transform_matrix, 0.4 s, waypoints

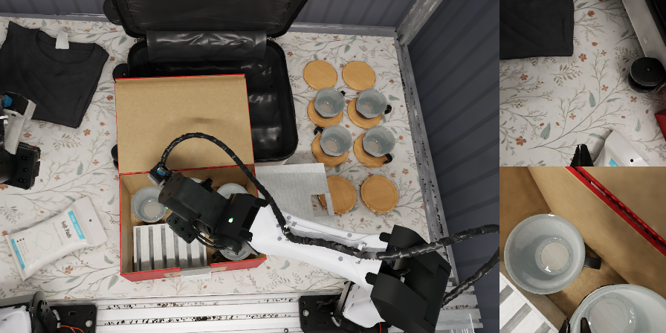R 214 43 102, 37 40 -84, 74 -67 1, 8. L 292 306 182, 54 -15 -83, -26 -97 1, 0. Camera 1 7 886, 35 -13 -93, -4 -99 12
right matrix: 0.563 0.739 0.371 0.214 0.623 -0.674 0.397 0.043 0.543 0.007 -0.840 0.102; gripper: 0.008
left matrix: 0.801 -0.261 0.540 0.292 -0.213 -0.965 -0.151 0.306 0.560 0.006 -0.828 0.182; gripper: 0.000

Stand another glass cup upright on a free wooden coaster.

right matrix: 0.676 0.579 0.456 0.220 0.483 -0.815 0.319 -0.032 0.557 0.005 -0.831 0.216; gripper: 0.000
left matrix: 0.800 -0.261 0.541 0.292 -0.213 -0.965 -0.151 0.306 0.561 0.005 -0.827 0.182
